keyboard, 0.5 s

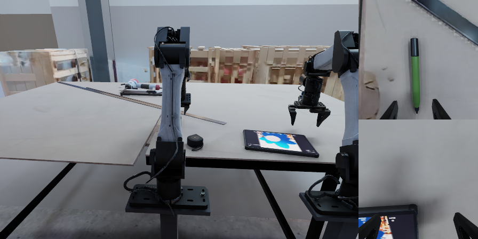R 545 330 818, 5 100 5, 96 -3 -27, 95. L 2 315 920, 1 91 42, 100 0 -4, 45. Camera 391, 0 36 93, 100 0 0

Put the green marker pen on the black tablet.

R> d49 r6 s18 L> d1 f31 w19 x1
